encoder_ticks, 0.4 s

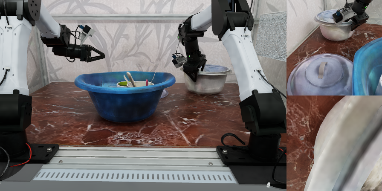R joints 12 131 116 -59 21 -41, 513 -257 95, 35 -29 -89, 68 -57 45, 52. L joints 4 114 82 -11 75 42, 466 176 196, 26 -95 -18, -96 -27 1, 46. Camera -438 -30 303, 95 3 -31, 3 -100 0
2186,3535,3370,1382,2289,1581,52,2095,3347,2983,1923,2896,2524,46

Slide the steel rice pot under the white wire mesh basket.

2182,3558,3361,1412,2276,1573,53,2102,3337,2965,1938,2901,2516,47
